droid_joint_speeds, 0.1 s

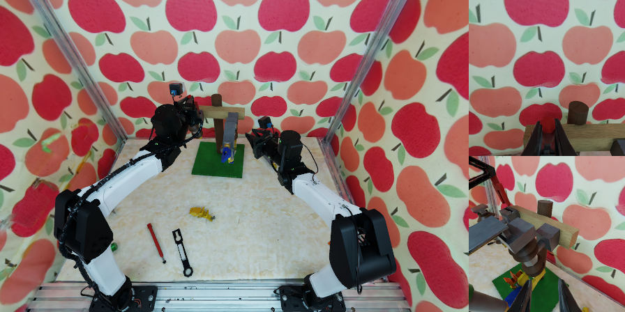R joints 15 92 64 23 -21 -7, 468 -118 300, 81 58 -8, 59 -80 9, 29. L joints -26 107 93 18 -20 2, 538 103 400, 99 -11 9, -11 -99 0, 14. Camera -59 -56 798, 65 0 -76, 0 -100 0

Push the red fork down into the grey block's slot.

[0.00, 0.00, 0.00, 0.00, 0.00, 0.00, 0.70, 0.01, 0.06, -0.02, 0.11, -0.04, 0.00, 1.00]
